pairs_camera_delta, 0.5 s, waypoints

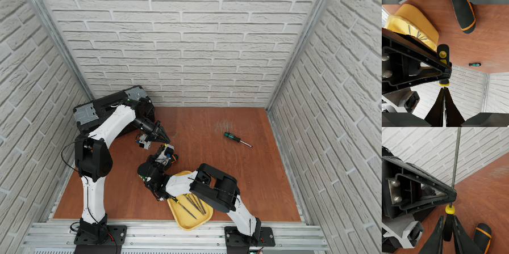R -131 99 855, 12 -73 68, 84 43 32, 16. L -107 64 830, 76 59 29, 12 -56 82, 3. Camera 888, 1 -62 -79

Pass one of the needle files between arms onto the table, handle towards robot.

R: position x=+0 y=+0 z=+1 rotation rx=-0.3 ry=-0.1 rz=-0.5 grip=-16 | L: position x=-1 y=+0 z=+1 rotation rx=-0.3 ry=-0.4 rz=+0.3 grip=+15
